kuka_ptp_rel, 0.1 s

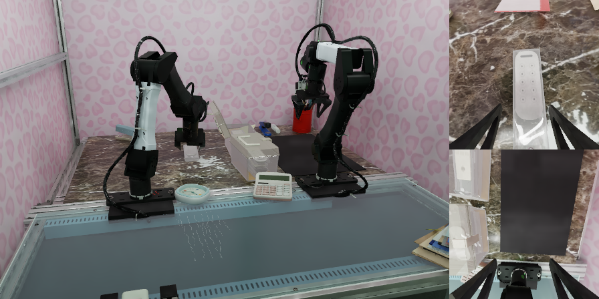R joints -3 61 64 -80 -1 -7, 189 -309 194, 23 2 -97, 7 -100 0, 80. L joints -35 105 55 -7 -18 -21, 375 106 37, 60 -4 -80, -13 -99 -5, 71. Camera -1050 275 520, 92 -20 -32, -21 -98 0

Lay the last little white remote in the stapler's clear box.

L: PTP_REL {A1 0.13, A2 -0.41, A3 0.45, A4 0.56, A5 -0.20, A6 0.07}
L: GRIP(71.8)
